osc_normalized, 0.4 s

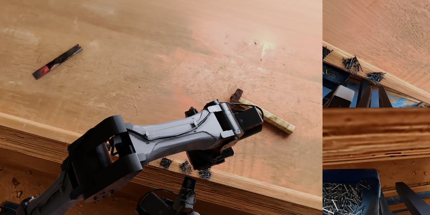R 117 -100 -46, 31 -10 -95, -6 -99 8, 3. L 255 -125 59, -3 -9 -100, 57 -82 5, 12. Camera -2 -3 872, 42 3 -91, 24 -97 8

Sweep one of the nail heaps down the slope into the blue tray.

[0.100, -0.291, 0.000, 0.004, 0.005, 0.020, 0.99, -0.041, -0.014, -0.137, 0.041, -0.063, -0.008, 0.76]
